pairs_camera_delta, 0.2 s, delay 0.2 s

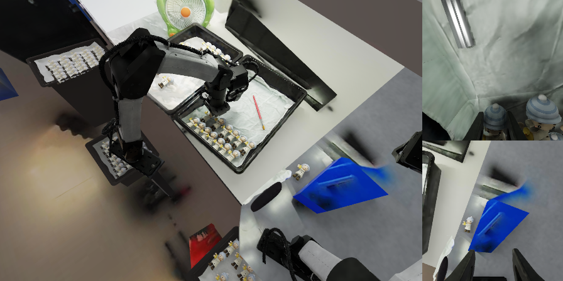R 423 36 429, 24 2 97, 85 49 -22, 42. L 12 -112 806, -6 35 93, 51 81 -28, 26. Camera 715, 0 -43 -90

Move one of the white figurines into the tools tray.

R: position x=+0 y=+0 z=+0 grip=-1 | L: position x=-12 y=-6 z=-22 rotation rx=-1.9 ry=-2.9 rz=+1.6 grip=-26
